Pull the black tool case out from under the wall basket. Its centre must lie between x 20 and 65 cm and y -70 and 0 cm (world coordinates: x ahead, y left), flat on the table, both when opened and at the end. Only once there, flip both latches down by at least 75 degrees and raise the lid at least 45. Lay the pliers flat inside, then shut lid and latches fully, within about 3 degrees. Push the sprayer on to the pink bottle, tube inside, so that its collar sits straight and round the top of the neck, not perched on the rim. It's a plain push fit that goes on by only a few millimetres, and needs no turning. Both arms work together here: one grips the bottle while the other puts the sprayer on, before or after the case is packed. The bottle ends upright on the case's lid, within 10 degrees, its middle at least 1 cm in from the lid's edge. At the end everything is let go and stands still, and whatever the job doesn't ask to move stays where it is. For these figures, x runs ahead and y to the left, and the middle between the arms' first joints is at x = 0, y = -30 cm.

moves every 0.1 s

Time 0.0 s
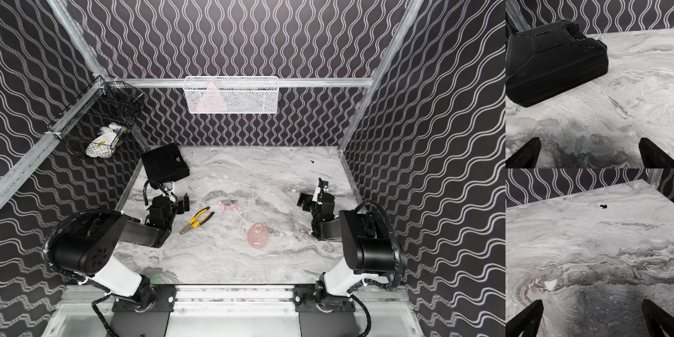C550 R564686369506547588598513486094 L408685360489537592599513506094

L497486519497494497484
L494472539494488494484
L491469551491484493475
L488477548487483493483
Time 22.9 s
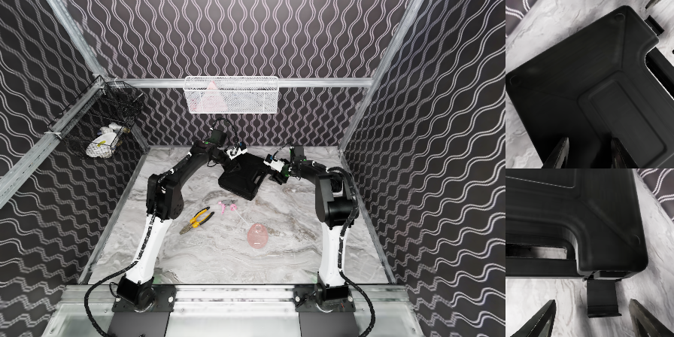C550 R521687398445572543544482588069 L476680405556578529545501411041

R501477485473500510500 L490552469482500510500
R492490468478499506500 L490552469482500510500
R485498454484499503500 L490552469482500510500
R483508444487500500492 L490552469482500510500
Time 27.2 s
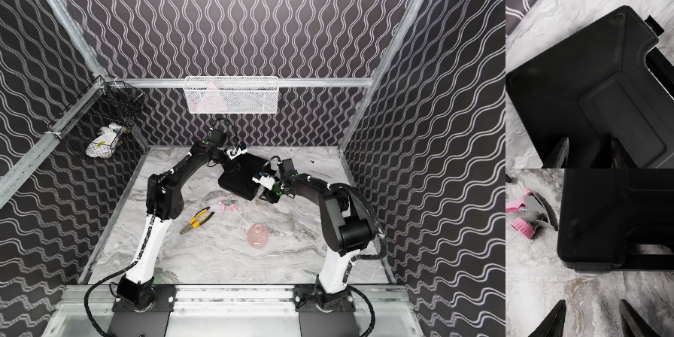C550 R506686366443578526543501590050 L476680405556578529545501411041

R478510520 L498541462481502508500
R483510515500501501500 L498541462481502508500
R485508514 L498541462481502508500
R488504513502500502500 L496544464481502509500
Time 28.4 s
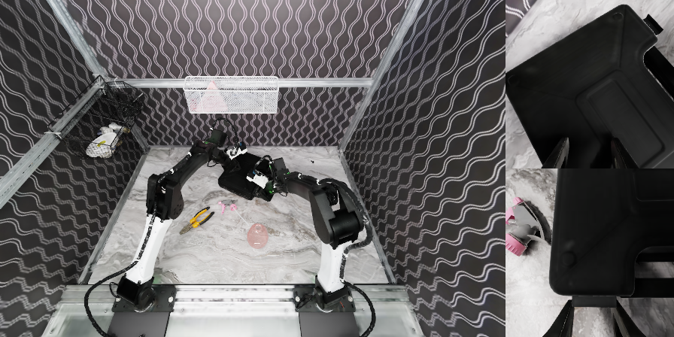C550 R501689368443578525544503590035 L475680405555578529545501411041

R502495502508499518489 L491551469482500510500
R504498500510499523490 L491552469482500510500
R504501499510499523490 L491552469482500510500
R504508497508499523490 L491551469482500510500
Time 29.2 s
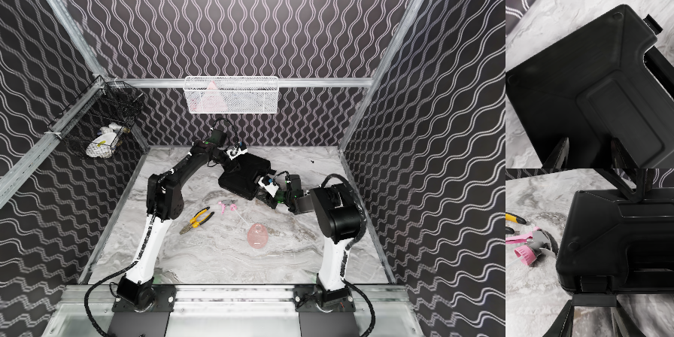C550 R502689367417540539543502590035 L476680405555578529545501411041

R503516496506500522490 L490552470482500510500
R504515497503500515490 L490551470482500510500
R503513497499501508490 L491551470482500510500
R502513497496501503514 L491551470482500510500
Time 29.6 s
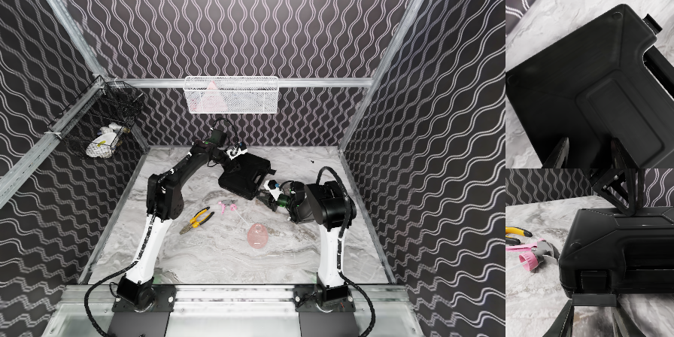C550 R503689367412524541543502590036 L476680405555578529545501411041

R502514497495501501509 L491551470482500510500
R502513497495500501507 L491551470482500510500
R502511499 L491551470482500510500
R502510499 L490551470482500510500
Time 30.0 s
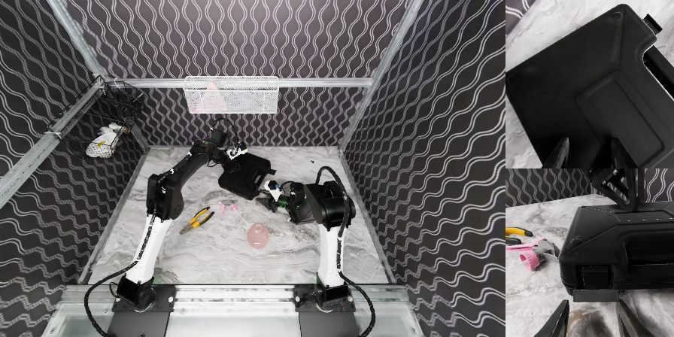C550 R503690367412524541543505590044 L476680405555578529545501411041

R502509499 L491551470482500510500
R502509499 L491551470482500510500
R502495504497499497500 L491551470482500510500
R503481508495498493500 L490551470482500510500
R503473511495497492500 L491551470482500510500
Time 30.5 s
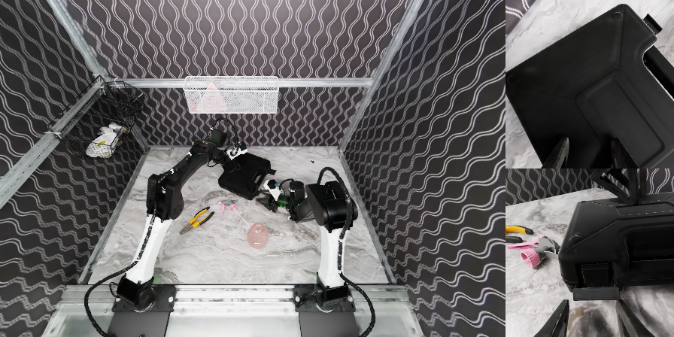C550 R503688367412528539542508590044 L476680405555578529545501411041

R505469512493498489508 L491551470482500510500
R508482506486499486508 L490551470482500510500
R511501503477499484511 L491551470482500510500
R512511502473499483506 L491551470482500510500
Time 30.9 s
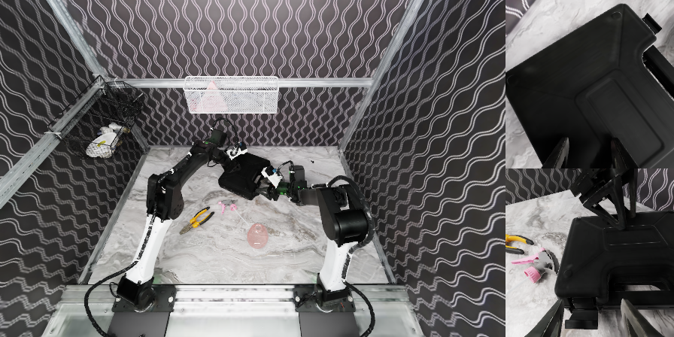C550 R503678372415540534541510590056 L476680405555578529545501411041

R513520504471498482510 L491551470482500510500
R514526504469497482507 L491551470482500510500
R514531504469496483510 L491551470482500510500
R514534500468496483506 L491551470482500510500
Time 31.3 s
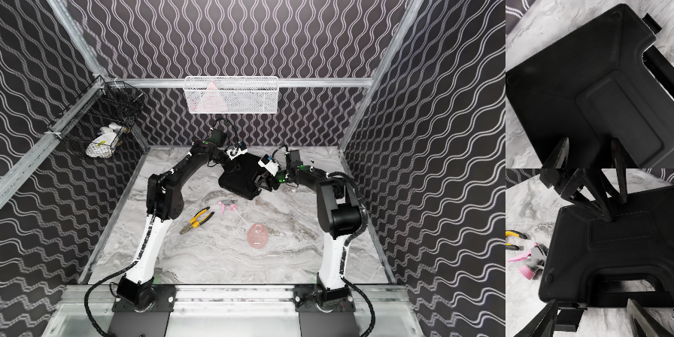C550 R504679379422558522541523588067 L476680405555578529545501411041

R513540489475497487500 L491551470482500510500
R512545483482498492500 L491551470482500510500
R512546479487499495500 L491551470482500510500
R511544485490499496500 L490551470482500510500
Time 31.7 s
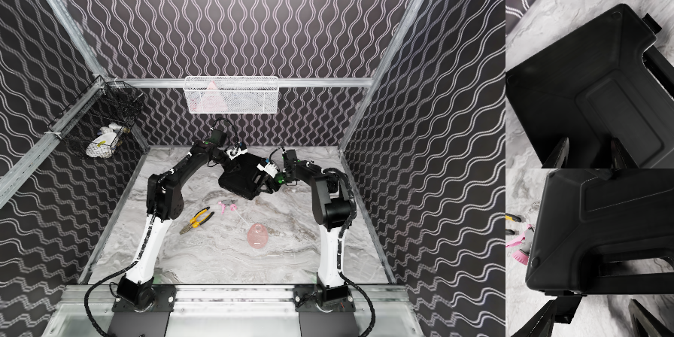C550 R506687376426567511542533585069 L476680405555578529545501411041

R511540489492500496500 L491551470482500510500
R512539491494500496500 L491551470482500510500
R513540490494500496500 L495538476486500507500
R513540491494500496500 L499525482490501504500
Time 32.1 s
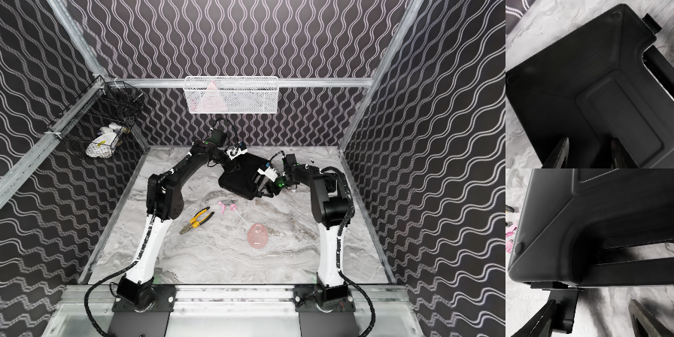C550 R507692375427568509542535584069 L476680405555578529545501411041

R512538491494500496500 L504512488494502501500
R511533491494500496500 L503512488494501502500
R511533491494501495500 L507499487495502500500
R511532491493501495500 L512484486496503498500
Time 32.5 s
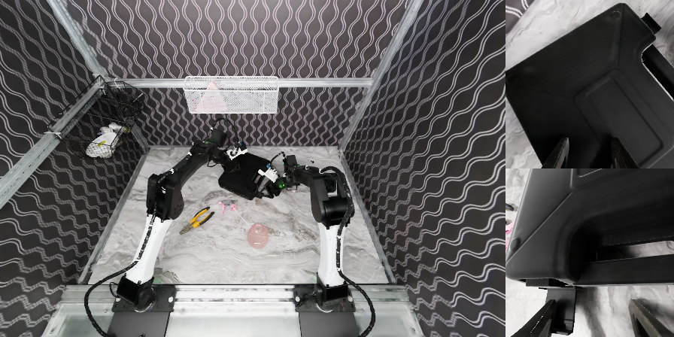C550 R507694375426566509541534584069 L476680404555579528545500411041

R511532491493501495500 L515473486497504497500
R507511490500500492500 L519463490501498496500
R503490489508498488500 L520461492504493496500
R504477490515499485500 L526476485501485497500
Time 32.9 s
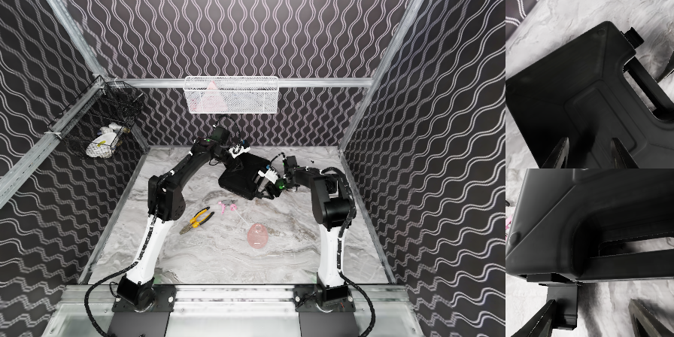C550 R508693373430570512543529585069 L480676401554579527547499411041

R502465493521498484500 L533474485504479497500
R513461502523500488500 L538474488506474496494
R526466509521502490500 L539476492507472495494
R540480510514504495500 L533483497506471495493
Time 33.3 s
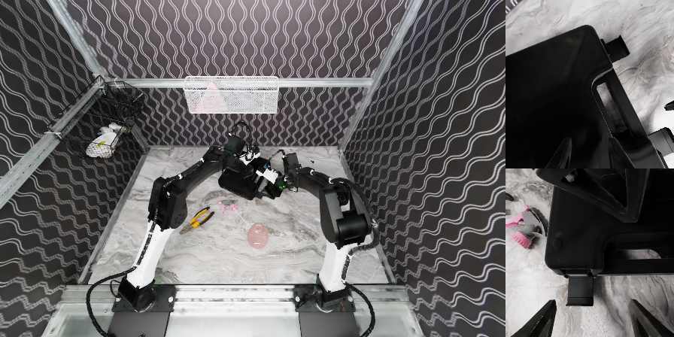C550 R510682371437574525544507589069 L492677392546581536562499422035

R546491509508504499500 L525488500505472496500
R545497507505504502500 L519489502505475497500
R527497503503501502500 L509488506504481497500
R518493501504499503506 L507490505504484497500
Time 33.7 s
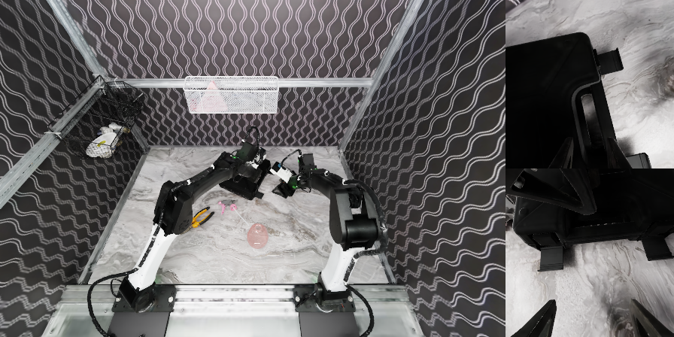C550 R524683373441574532551503586070 L498678388538581545576500435033

R513490501504498503506 L507491505503486497500
R516490501504499504500 L510493503503488498500
R518492502503500503500 L512494501503490498500
R514493500502499503500 L512498498502492499500
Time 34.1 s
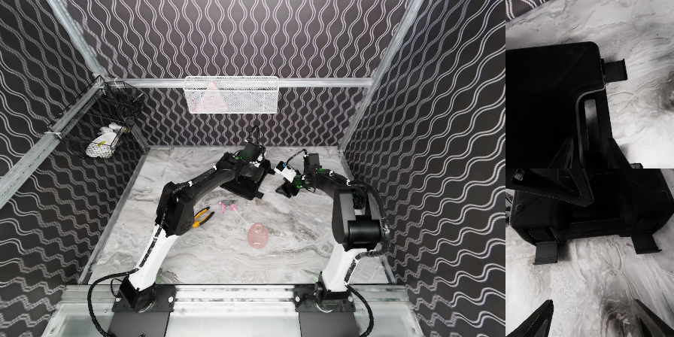C550 R528681374440572535552502585074 L500676388534579551582501443033

R510493499502498503500 L508501498501493500500
R509494499502498503500 L506501499501493500500
R509494499502499503500 L505501500501493500500
R510494499501499503500 L505500499501493500500
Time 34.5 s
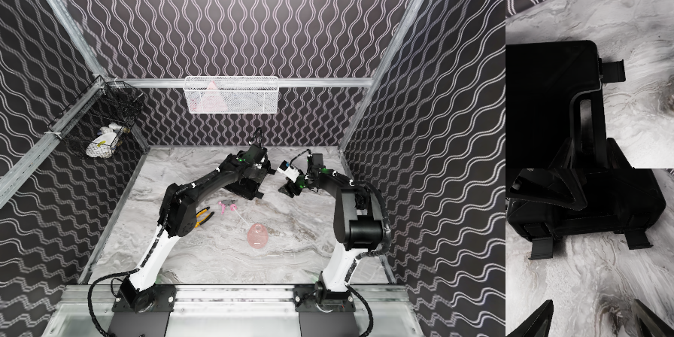C550 R531681375440571536552501585074 L501677387531579553585501447033

R508494499501499503500 L506500499501494500500
R505494498501499503500 L505500499500496500500
R502494498 L503499500500497500500
R501495498
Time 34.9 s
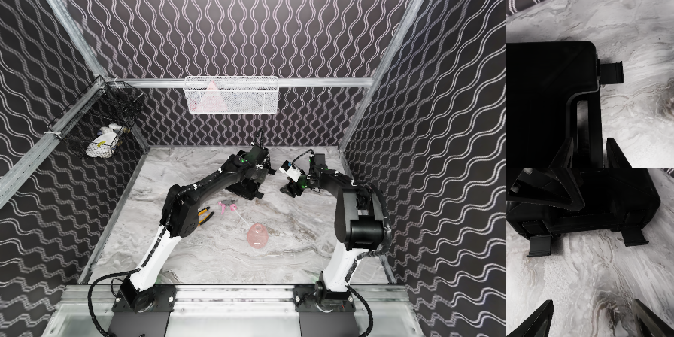C550 R532681375439571536553501585074 L503677387530579553586501450033

R501495498
R501495498
R501495498
R501495498
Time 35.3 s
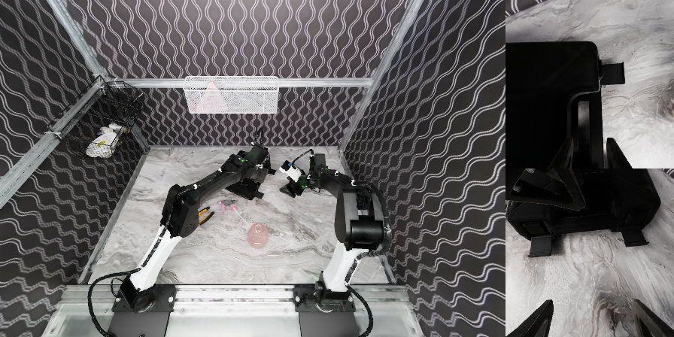C550 R532681375439570536553502585074 L502677387529579554587501451033

R501496498
R500497498
hold
hold
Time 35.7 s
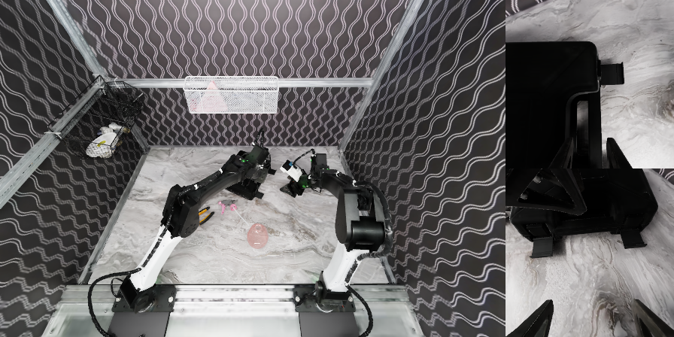C550 R532679375438569537552502585074 L503677387529579554587501451033

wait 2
L507503505502500498500
L514506510504500496500
L511520507502500498500
L506531501499500501500
